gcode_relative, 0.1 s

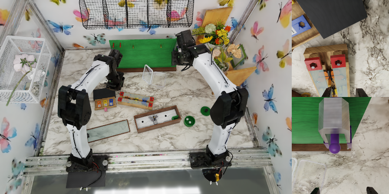R 484 -172 197, 56 1 -83, 0 -100 -2, 55. L 380 148 94, 3 -16 -99, 95 -31 8, 29. Camera -91 16 901, 45 -1 -89, -3 -100 0

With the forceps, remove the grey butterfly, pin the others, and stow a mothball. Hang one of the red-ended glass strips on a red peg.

T1 G91 G1 X0.0 Y0.0 Z0.0 A0.0 B0.0 C0.0 S55.5
T2 G91 G1 X2.1 Y-0.9 Z-0.3 A0.0 B0.3 C0.8 S29.7
